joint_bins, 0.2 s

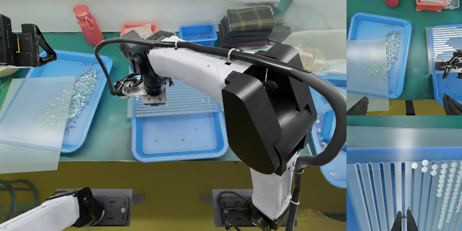R joints 42 122 96 -56 1 -53, 332 66 50, 12 10 -99, 99 7 13, 5. L joints 14 77 100 -84 7 11, 276 275 311, 49 0 -87, 1 -100 1, 92. Camera 50 1 552, 40 0 -91, 0 -100 0

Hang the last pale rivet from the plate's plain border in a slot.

129 128 128 128 129 129 8 128 128 128 128 128 128 255
